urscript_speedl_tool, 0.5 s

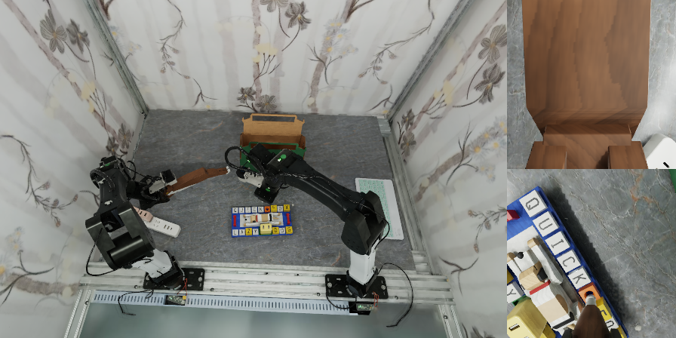R 38 839 383, -17 98 7, 46 2 89, 24. L -313 864 388, 49 85 19, 40 -3 -92, 23. Camera 974, 0 86 50, 100 0 0

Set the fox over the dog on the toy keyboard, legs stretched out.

speedl(in_tool([0.003, 0.002, 0.035, 0.00, -0.04, -0.01]), a=5) # right
rq_move(255) # right
speedl(in_tool([-0.001, 0.000, -0.001, 0.00, 0.00, 0.00]), a=5) # left
rq_move(255) # left
